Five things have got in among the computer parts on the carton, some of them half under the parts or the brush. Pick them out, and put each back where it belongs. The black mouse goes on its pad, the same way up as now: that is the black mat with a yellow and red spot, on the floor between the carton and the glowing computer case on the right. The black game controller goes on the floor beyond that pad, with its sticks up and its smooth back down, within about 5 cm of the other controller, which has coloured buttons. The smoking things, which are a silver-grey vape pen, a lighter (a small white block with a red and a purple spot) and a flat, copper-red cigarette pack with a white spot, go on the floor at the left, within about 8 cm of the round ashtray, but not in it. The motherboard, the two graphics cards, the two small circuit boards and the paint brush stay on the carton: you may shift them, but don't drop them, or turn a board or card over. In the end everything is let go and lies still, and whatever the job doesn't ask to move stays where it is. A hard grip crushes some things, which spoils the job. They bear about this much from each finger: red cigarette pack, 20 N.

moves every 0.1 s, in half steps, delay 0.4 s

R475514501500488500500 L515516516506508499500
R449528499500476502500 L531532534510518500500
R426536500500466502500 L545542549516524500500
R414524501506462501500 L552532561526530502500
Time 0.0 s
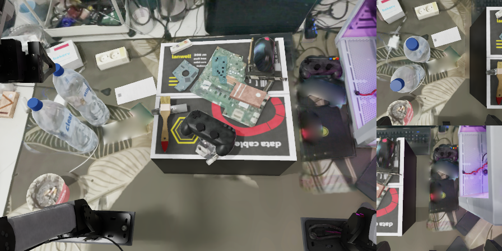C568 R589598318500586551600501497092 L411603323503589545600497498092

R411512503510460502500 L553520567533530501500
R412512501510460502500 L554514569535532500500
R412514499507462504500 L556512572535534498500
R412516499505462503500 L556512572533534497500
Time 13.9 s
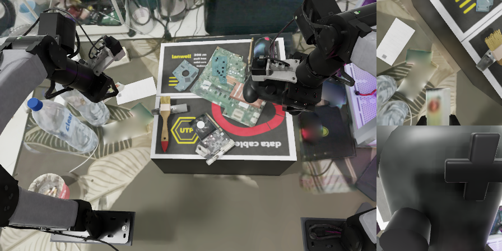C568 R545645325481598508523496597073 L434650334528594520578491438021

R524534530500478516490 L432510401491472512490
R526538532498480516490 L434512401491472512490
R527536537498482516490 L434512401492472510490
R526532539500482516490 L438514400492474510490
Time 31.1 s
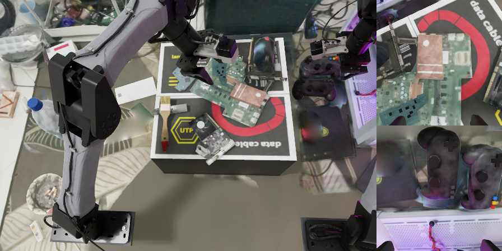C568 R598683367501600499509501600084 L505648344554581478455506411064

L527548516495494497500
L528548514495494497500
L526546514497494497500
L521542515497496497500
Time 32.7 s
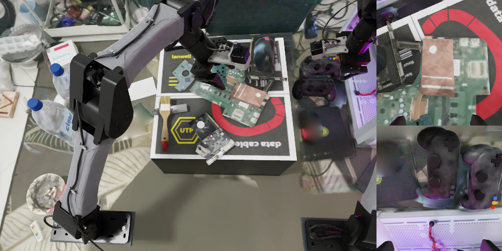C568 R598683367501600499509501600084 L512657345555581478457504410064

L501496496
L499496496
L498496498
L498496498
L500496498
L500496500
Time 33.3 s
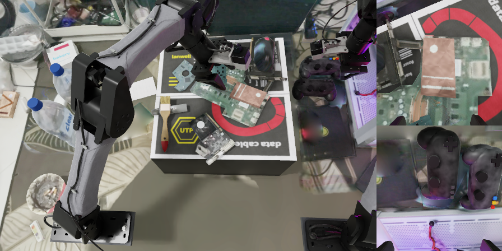C568 R598683367501600499509501600084 L512658345555580477457504410064

L500496500
L500496500
L500496500
L500496500
hold
L500496500
L525508508505498495500
L552520516510494492500
L556524516510494492500
L561542503508496493500
L557560492502498498500
L542572485498498502500
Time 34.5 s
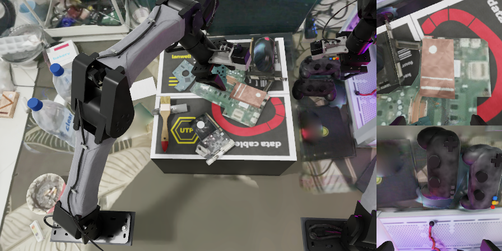C568 R598683367501600499509501600084 L513658345556580477458504409064

L534572485497500503500
L521566488495500505500
L514558491497500505500
L506548493497498505500
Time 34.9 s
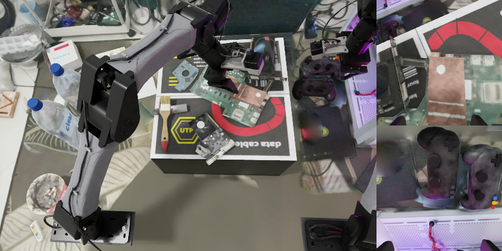C568 R598683367501600499509501600084 L521661344558579480458508410064

L501538494497500505500
L500530498497498505495
L500526502499498504495
L502524502499498504494
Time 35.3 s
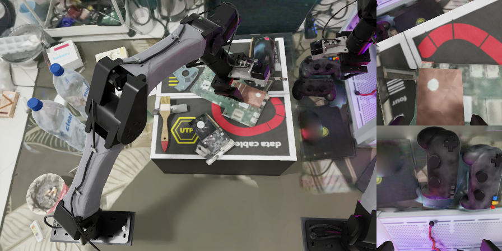C568 R598683367501600499509501600084 L525667340557579477456505410064

L502524502499498504494
L500524502499498504494
L502522502499500504494
L500518502499500504494
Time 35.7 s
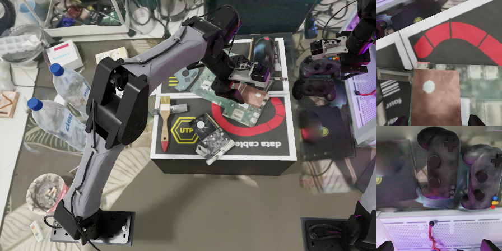C568 R598683367501600499509501600084 L525668340557579476456505410059

L500510502499500504495
L497490505
L494478507
L488458508
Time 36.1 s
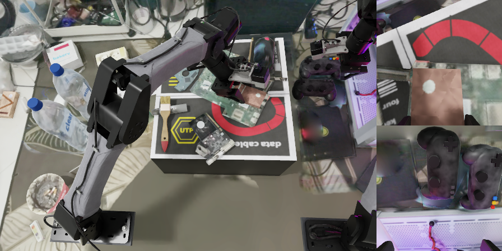C568 R598683367501600499509501600084 L525670339556579476456503410051

L480440508
L469418510
L461404508
L464424504
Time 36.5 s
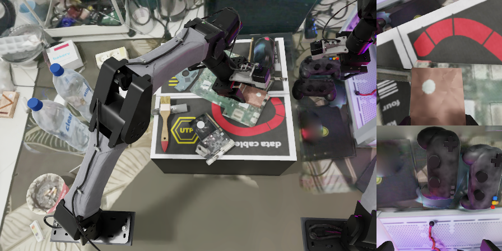C568 R598683367501600499509501600084 L525670340556579476456503410049

L467446503
L470470497
L476474497
L481472502
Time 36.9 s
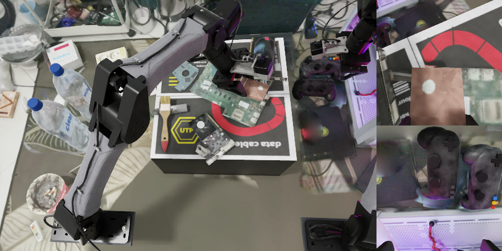C568 R598683367501600499509501600084 L525661341556579476456504410049

L483472504
L485472505
L490474506505500497500
L495478503505500497500
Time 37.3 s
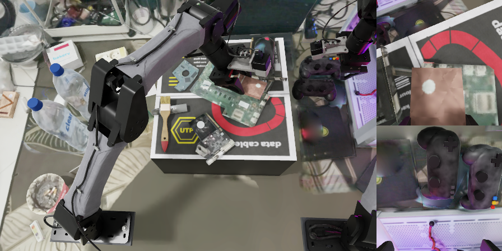C568 R598683367501600499509501600084 L523660341555580475456501410049

L500478500505500497500
L502478498
L502482498
L500494498
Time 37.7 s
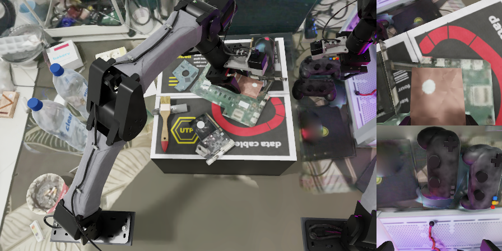C568 R598683367501600499509501600084 L521659341554580474456501410049

L500504498
L501512496
L500512498
L500510498
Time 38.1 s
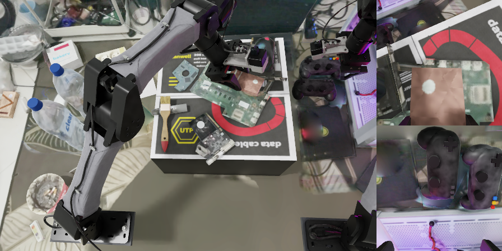C568 R598683367501600499509501600084 L521655342556580476456504410049

L504504501
L503502503
L503502503
L503500503
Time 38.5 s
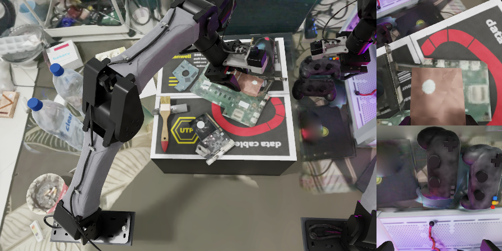C568 R598683367501600499509501600084 L521656341555580476456503410049

L503500503
hold
R485492495501504504500 L488476499502490500500
R468486489498508508500 L474448496504480501500
R464482488500510510500 L470436495506476501500
R456462494502514511500 L455426498511472498500
R446448492501514513500 L440440501511468496500
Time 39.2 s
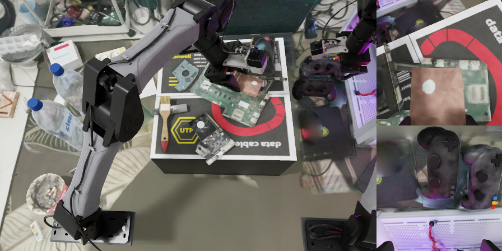C568 R598683367500600499509501600084 L520656341555580475456503410049

R440432495503514515500 L424462500508466500500
R431418487500518516500 L419476505508464500500
R427406480500520518500 L421484507511464498500
R425404477500522520500 L424490502511464498500
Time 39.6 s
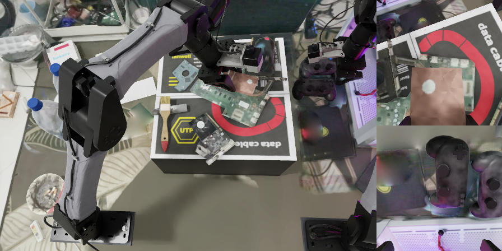C568 R594686364496600496514505599084 L515648337555581482464503407049

R422404472498522520500 L424492502513466499500
R422406472498524520500 L423494504513466499500
R423410471496524520500 L423496504513466499500
R423408469496524520500 L421500503511466498500
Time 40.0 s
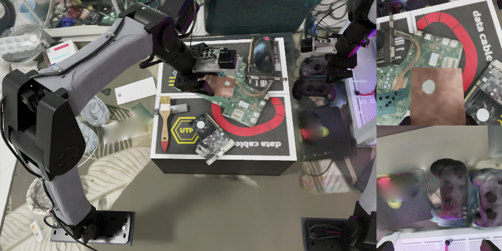C568 R586681363488599496521506598084 L500645333556583492480504402049

R423408469498524520500 L422504499511466498500
R425408467498524520500 L422506499511466498500
R423408469500524518500 L423508497511466498500
R423410471500526518500 L421508497511466498500
